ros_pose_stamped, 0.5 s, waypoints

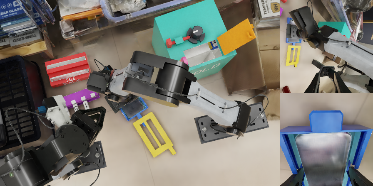R 176 40 21, 0 -7 -100, 35 -93 7, 78. L 95 114 368, 49 -59 -65, 40 -51 76, 26. Camera -8 36 1157, 16 -4 -99, -23 -97 0
right_pose: {position: {x: 0.1758, y: 0.0398, z: 0.0207}, orientation: {x: 0.983, y: 0.178, z: -0.009, w: 0.036}}
right_gripper: {position: 0.0781}
left_pose: {position: {x: 0.0948, y: 0.1139, z: 0.3676}, orientation: {x: 0.856, y: 0.301, z: 0.145, w: 0.395}}
left_gripper: {position: 0.0262}

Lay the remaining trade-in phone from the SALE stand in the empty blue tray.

right_pose: {position: {x: 0.1516, y: 0.0245, z: 0.0618}, orientation: {x: 0.983, y: 0.180, z: -0.014, w: 0.039}}
left_pose: {position: {x: 0.0948, y: 0.1142, z: 0.3672}, orientation: {x: 0.853, y: 0.304, z: 0.147, w: 0.398}}
